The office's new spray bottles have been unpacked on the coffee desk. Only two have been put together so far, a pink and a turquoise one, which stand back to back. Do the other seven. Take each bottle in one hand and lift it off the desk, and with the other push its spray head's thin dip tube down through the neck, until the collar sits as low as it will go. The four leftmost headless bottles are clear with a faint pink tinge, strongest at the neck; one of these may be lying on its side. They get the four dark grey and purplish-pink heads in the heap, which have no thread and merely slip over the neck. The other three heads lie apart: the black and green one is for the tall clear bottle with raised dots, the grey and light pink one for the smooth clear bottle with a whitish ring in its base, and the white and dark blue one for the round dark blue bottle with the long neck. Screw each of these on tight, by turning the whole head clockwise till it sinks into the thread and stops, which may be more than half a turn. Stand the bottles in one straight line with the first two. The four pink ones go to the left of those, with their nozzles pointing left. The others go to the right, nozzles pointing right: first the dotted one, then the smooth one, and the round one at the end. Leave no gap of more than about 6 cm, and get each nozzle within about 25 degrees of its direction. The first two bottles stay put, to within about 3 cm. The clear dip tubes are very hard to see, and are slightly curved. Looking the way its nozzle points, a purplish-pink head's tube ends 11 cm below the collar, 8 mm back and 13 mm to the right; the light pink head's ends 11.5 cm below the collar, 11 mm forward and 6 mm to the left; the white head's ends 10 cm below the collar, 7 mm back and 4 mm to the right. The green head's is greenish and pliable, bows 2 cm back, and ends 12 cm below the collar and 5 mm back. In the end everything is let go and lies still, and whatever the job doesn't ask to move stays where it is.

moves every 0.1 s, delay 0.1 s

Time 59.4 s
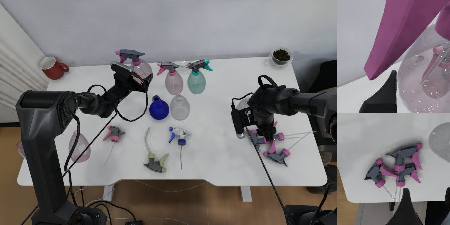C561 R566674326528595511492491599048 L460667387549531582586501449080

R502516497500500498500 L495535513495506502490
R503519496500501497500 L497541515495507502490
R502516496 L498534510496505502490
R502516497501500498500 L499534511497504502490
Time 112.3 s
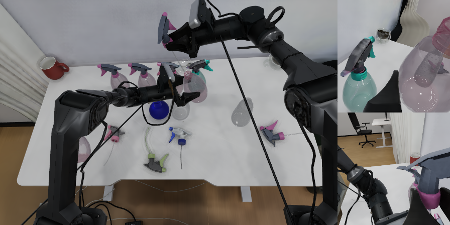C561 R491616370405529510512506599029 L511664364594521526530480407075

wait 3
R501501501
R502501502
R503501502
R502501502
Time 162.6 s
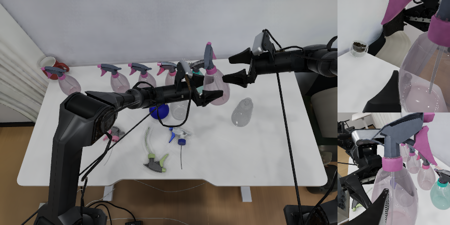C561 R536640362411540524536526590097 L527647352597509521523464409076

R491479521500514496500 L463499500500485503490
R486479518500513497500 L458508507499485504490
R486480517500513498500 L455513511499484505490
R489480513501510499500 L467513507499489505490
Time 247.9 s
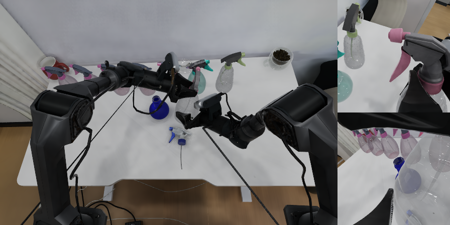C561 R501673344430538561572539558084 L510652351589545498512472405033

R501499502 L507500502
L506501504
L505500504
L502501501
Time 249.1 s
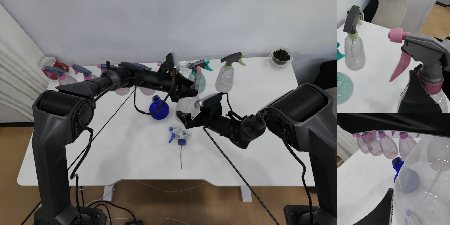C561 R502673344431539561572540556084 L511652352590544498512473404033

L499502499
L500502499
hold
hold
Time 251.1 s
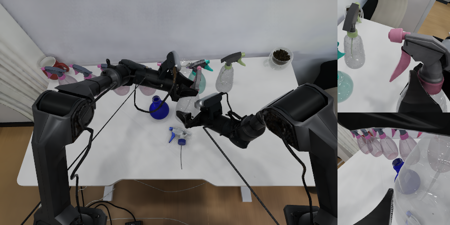C561 R502673345431538561572540557084 L511652352589546497512472405033

L496494497
L499494495
L503494495
R502501501 L506496498
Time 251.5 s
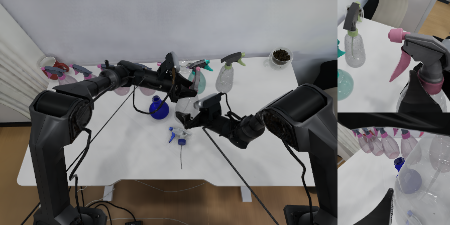C561 R501673344430538560571540558084 L510652351589546499513473405033

R503501502 L509497500
R503501501 L507498503
R502500501 L506499505
L505499505
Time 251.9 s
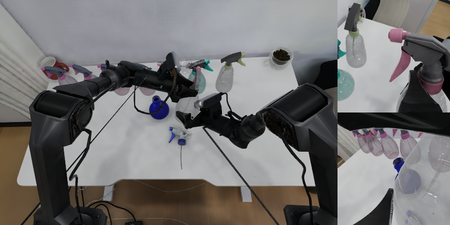C561 R501673344430538561572540557084 L510652352588547500513474404033

L501499502
R498500498 L497499499
R498500498 L497499499
R498500498 L497500498
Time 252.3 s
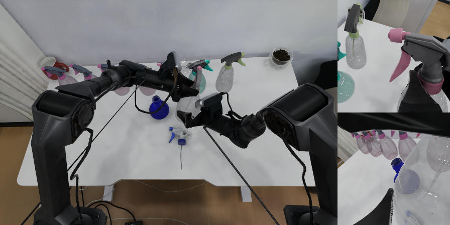C561 R502673345431538561572540556084 L511652352589546499513474404033

L497501498
L498500499
L498500500
L498500500
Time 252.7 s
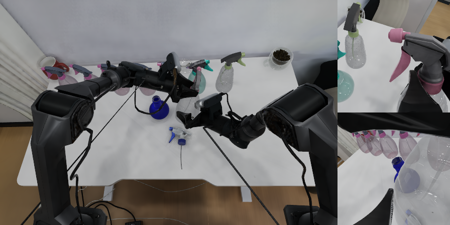C561 R502673344431539561572540556084 L511652352589546499513473404033

L498500500
L498500500
hold
L500496501
L502493502
L503490503
L504487505500499500490
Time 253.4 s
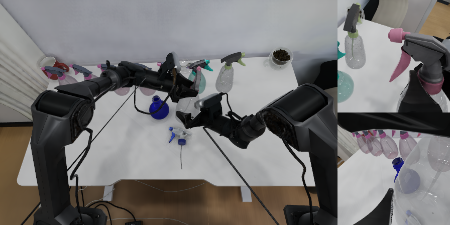C561 R502673344431538561572540557084 L510652352589546499512473404033

L503489505
R501502499 L503490504
L502494503
L501497502
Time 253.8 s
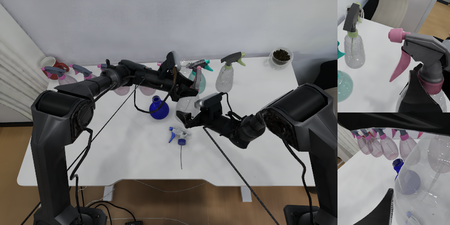C561 R502672345431537561572540557084 L511651352589546498513472405033

L501499505
L501500508
L498498507
L495497505
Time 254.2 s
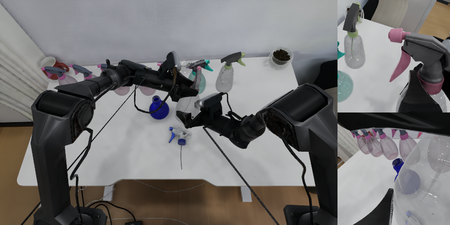C561 R502673345431538561572540557084 L511652352589546498512472405033

L496495501
L497494497
L500494496
R502500502 L504495495
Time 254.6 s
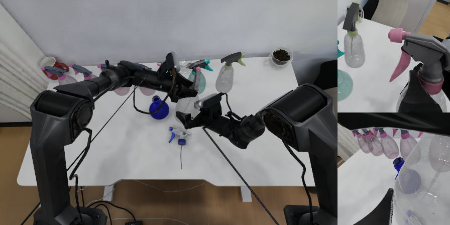C561 R501673344430538561572540557084 L510652351589546498513472405033

R502500502 L507496499
R502500502 L510497501
R502500502 L509499503
R502500502 L507499506
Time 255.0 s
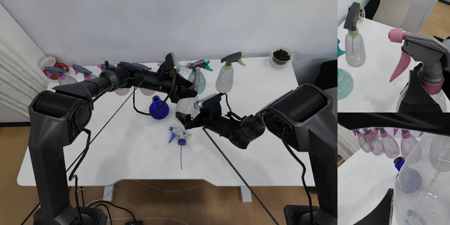C561 R501673344430538560572540558084 L510652351589546500514473405033

L506499506
L502500503
L499500500
R498500499 L498500499
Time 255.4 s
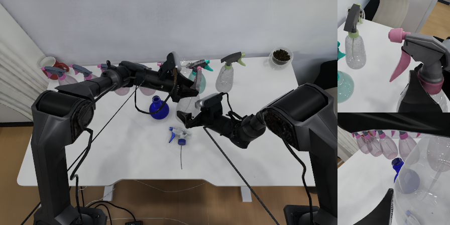C561 R502673345431538561572540556084 L511652352589546499513473404033

R498500499
L498501499
hold
hold
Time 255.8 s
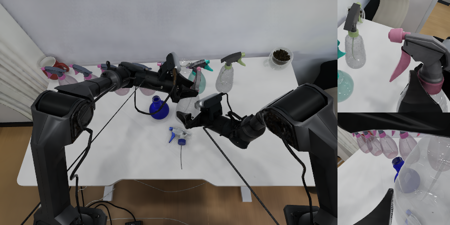C561 R502673344431539561572540557084 L511652352589545499513473405033

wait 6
L501496502
L502493503
L503490504
L504486505
L504487505
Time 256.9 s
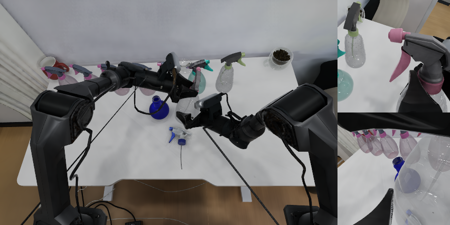C561 R501673344431538561572540557084 L510652351589546499513472405033

L504488504
L503493502
L501497501
L502498504
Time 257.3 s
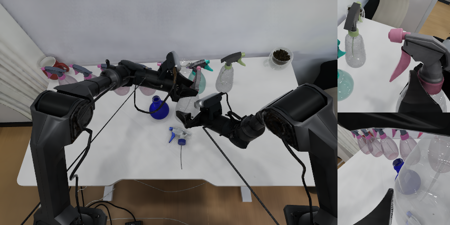C561 R501673345430538561572540557084 L510652352588547499513472405033

L502499508
L499498506
L496496504
L497495500
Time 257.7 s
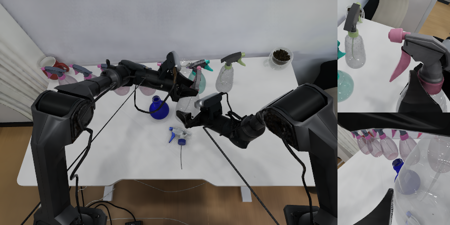C561 R502673345431538561572540557084 L511652352589546499513473405033

L497495496
L500495495
R502501500 L505495494
R503501501 L508497497
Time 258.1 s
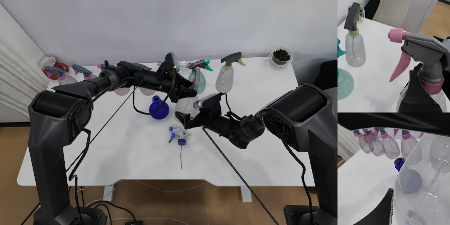C561 R501673344430538561571540558084 L509652351589546500514473405033

R503501502 L510498500
R503500502 L509499503
R502500502 L507500505
L506500505
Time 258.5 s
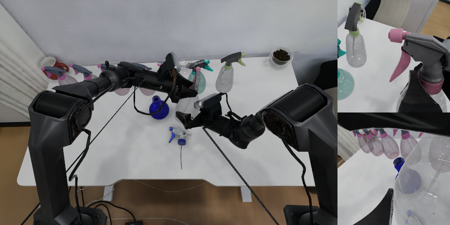C561 R501673344430538561572540557084 L510652351589547500514474405033

L502499502
L499499500
hold
L500500499
L500501498
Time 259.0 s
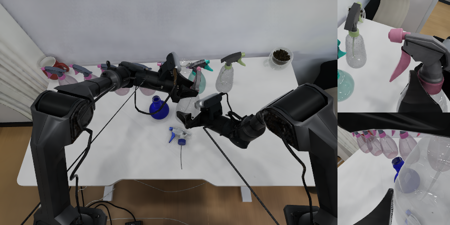C561 R502673344431539561572540557084 L511652352589546500514473405033

hold
hold
R499498500
R499498500
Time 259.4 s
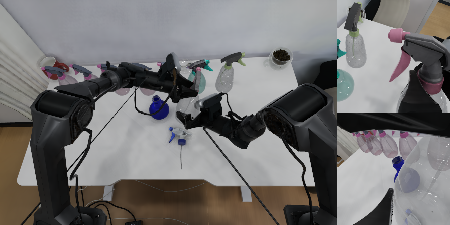C561 R502673344431539561572540557084 L510652351589546500514473405033

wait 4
L500500500500500500517
L500500500500500500517
L498499500500500500514
R501508498 L497493503
R499509497498499498490 L484487503
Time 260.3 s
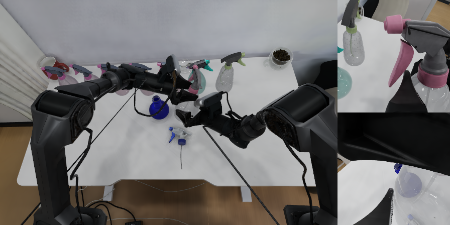C561 R501671345430536562571540557084 L510654350589546499513472405049

R497510496499498497490 L472480501
R496510496499499497490 L472478501
R488515493501497496490 L470472500499495502513
R482520489503495495490 L470467499496491505513
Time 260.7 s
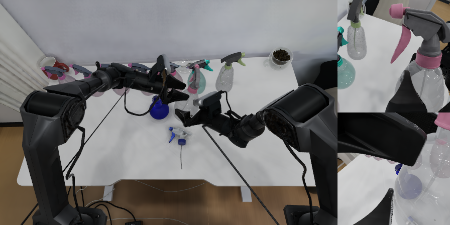C561 R500670346430535562571539559084 L501652350588548499514471405052

R475524485504493493490 L472470497493485507507
R473525483504493493490 L475477499491482509500
R472525484505493493490 L477485500490479511500
R473526485505493493490 L479490501490478512500
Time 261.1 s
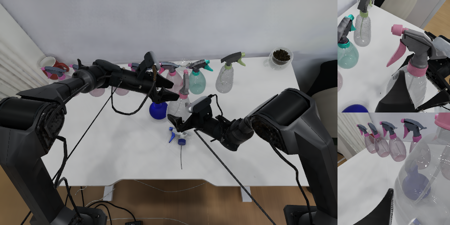C561 R492674343427533560569531566084 L493646347583556505529465411061

R473526486505493492490 L480491501490478512500
R474526486505493492490 L480492501491478511500
R474527485504493492490 L483493500491478511500
R474529485504493492490 L484494499491479511500
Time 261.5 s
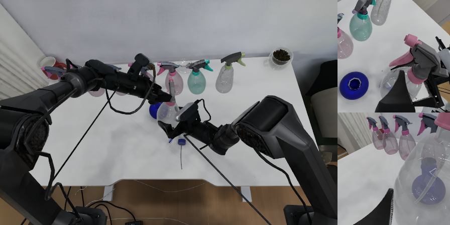C561 R483678341425531558565521573084 L484647346571569514553460425061

R475530485503494492490 L484494500491479511500
R475531486503494492490 L484494500491478511500
R476532487503494492490 L484494500492478511500
R476532487503494491490 L484495500492478511500
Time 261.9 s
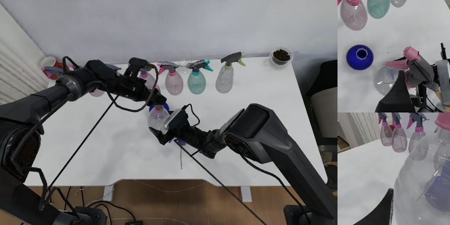C561 R473682339422530555561512578084 L478649343556581516573461444061

R476533488503494491490 L485495500493478511500
R476534488503494492490 L485496500493478511500
R477536490502495493490 L486495500493478511500
R478537490501495492490 L488495500493479510500
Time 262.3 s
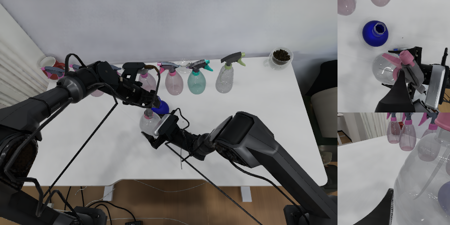C561 R465688338421530554557504582084 L471652340537591516589469467061

R484537491499496493490 L489494500493479509500
R489536492498497493490 L489495500493480509500
R496533492498498494490 L489498500493479510500
R500529493497499495490 L489501500492479511500
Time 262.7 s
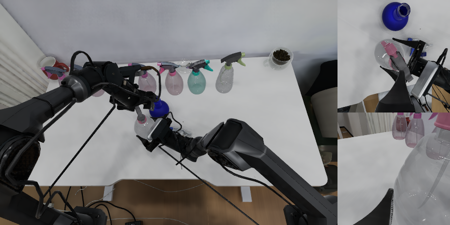C561 R459694338420531552554500584084 L465653337521597511598480490061

R502525493497499496490 L490504499492480510500
R502522493497499496490 L491505500493482509500
R502520493497499496490 L494503502495485506500
R502518493497499497490 L497502504498489504500
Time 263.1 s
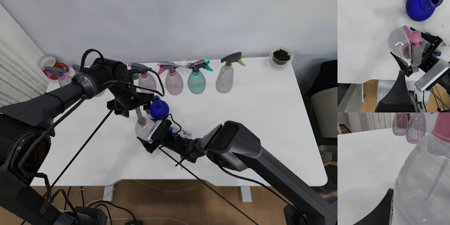C561 R459698338420532552554499584084 L460657335506600503599494511061

R502517493497499497490 L500501505500492502500
R502517493497499497490 L502500506501494502500
R502516493497499497490 L503500506501495501500
R502516493497499497490 L503500506501495501500
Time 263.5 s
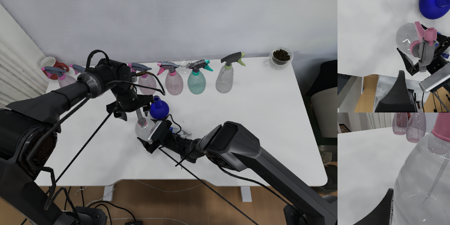C561 R459699338421532552554499584084 L458660333500600498598500519061

R502515493497499497490 L503498507502496500500
R502515493497499497515 L504495508503497500500
R502514493497499497515 L505493508503498499500
R502514493497499497512 L506493508503498499500
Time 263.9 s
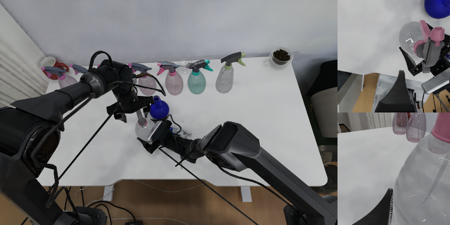C561 R459699338421532552554499584091 L457662333498600497598502522061

R502514493497499497500 L506493508503499498500
R502512494498499497500 L506493508504499498500
R501508496 L505494506503499499500
R501504498 L504495505
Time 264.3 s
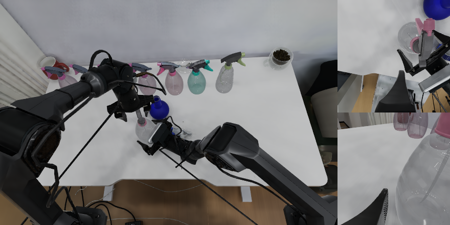C561 R459702337421534551554500584097 L458661334499600497597502522061

L503496504
R500499500501500503500 L501498502
R500497500503500506500
R500496500503500507500
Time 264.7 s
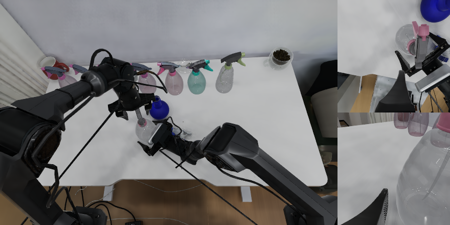C561 R459703336421534551554500584097 L459660335499600499597501523061

R499494501503500505500
R498494502502500504492
R498494502501500503492
R499495502501500502485
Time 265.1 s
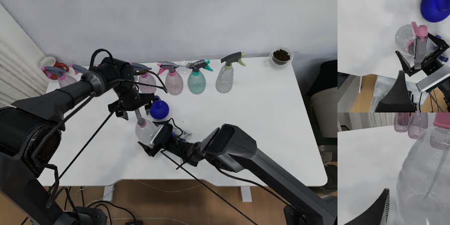C561 R459703336420530551554500584092 L459660335499600499597501523061

R499495502501500502485
R499496502501500501485
R499497501501500501485
R499496501501500501492
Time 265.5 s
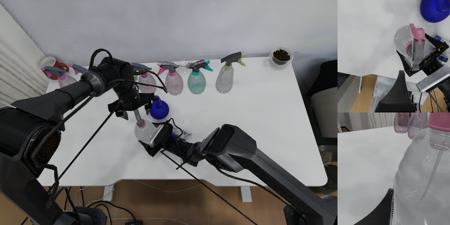C561 R459703336420530551554501584083 L459660335499600499597501523061

R499497501501500501492
R500498501501500501492
hold
hold
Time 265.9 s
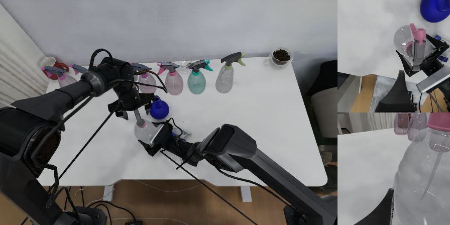C561 R459702336419528552554501584083 L459660335499600499597501523061

hold
hold
L499505501500498500500
L497511503500497499500
L496523505500495499500
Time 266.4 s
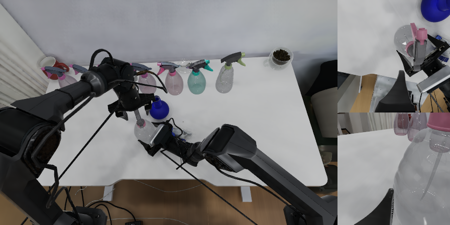C561 R459702336419528552554501584083 L459661335499600499597501524061

L495534507500494500500
L496529505500494500500
L497528504500496500500
L498525503
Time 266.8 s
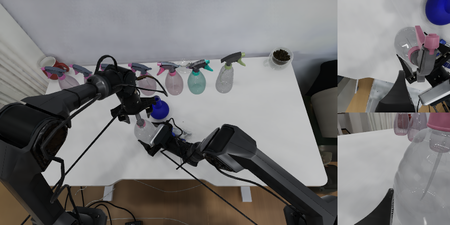C561 R459702336419528552554501584083 L458668335499600499596501528061

L498526503
L497524502
L497519502
L497516503
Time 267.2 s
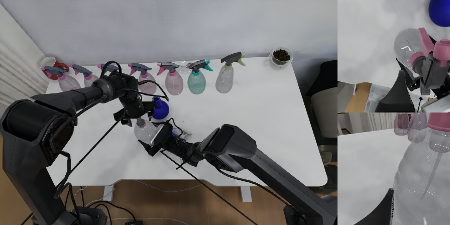C561 R459702336419528552554501584083 L459675335499600499596501529061

L497514502
L497514502
L497514501
L497511501
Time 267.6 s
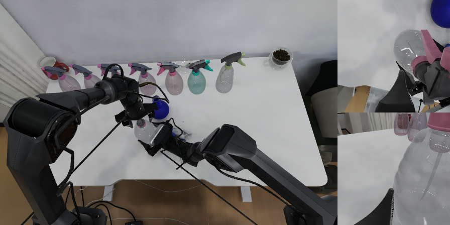C561 R459702336419528552554501584083 L459678336499600500596501529061

L497508501
L497506501499499500465
L497505501499499500465
L498504501500499500478
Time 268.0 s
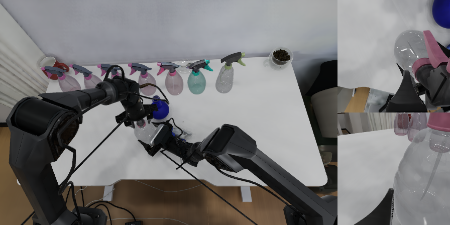C561 R459702336419528552554501584083 L458680336499600499596501529041

L500502502500500499494
L500501502500500499494
L500501502500500500494
L500503502500499500504
L500505502
R499498501 L500504501501507500500
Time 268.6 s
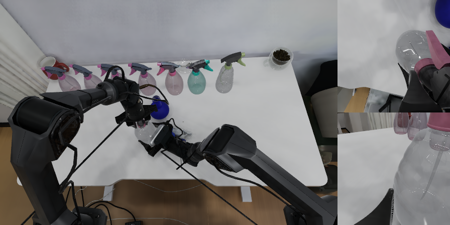C561 R459703336419529552554501584083 L458681335499600499596501529033

R499497501 L500503501501515500500
R499498501 L500503501501521500500
R499498501 L500503501500524500500
R499498500 L500503501500524500500
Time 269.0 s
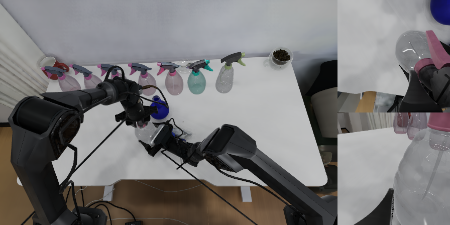C561 R459703336419529552554501584083 L458681336499600499599501515033

R499498500 L500503501501524500500
R500498501 L500503501501524500500
L500503501501524500500
L501503501501524500500
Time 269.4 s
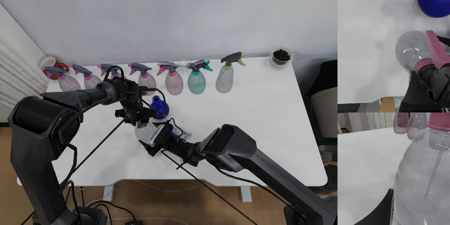C561 R459703336419529552554501584083 L458681336499600499599501489033

L501503500500524500500
L501503500500524500500
L501503500501525501500
L501503500501517500500
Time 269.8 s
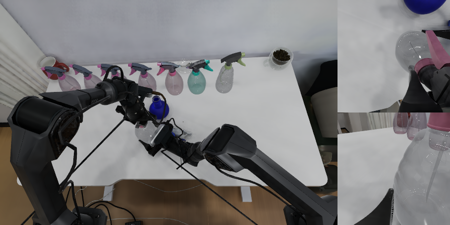C561 R459703336419529552554501584083 L458681336499600499593501464033

L501503500500510500500
L502503500500505500500
L502503500
L501503500
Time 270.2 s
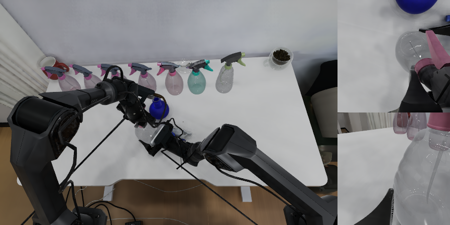C561 R460703336419529552554501584083 L458681337499600499589500455033

L502503500
L502503500
L501503500
L501503500
